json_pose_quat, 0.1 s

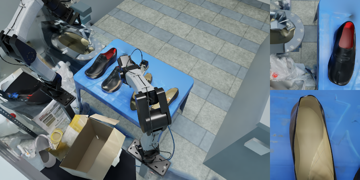R 268 -79 118, 53 -5 -85, 4 -100 8, 91. L 275 353 318, 49 -1 -87, 1 -100 2, 92. Camera -226 -368 943, 45 29 -84, 57 -82 2
{"right": {"position": [0.268, -0.079, 0.118], "rotation": [0.033, 0.960, 0.029, 0.276], "gripper": 0.091}, "left": {"position": [0.275, 0.353, 0.318], "rotation": [0.008, 0.967, 0.005, 0.254], "gripper": 0.092}}

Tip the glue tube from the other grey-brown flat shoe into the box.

{"right": {"position": [0.266, -0.071, 0.128], "rotation": [-0.001, 0.964, 0.024, 0.266], "gripper": 0.092}}
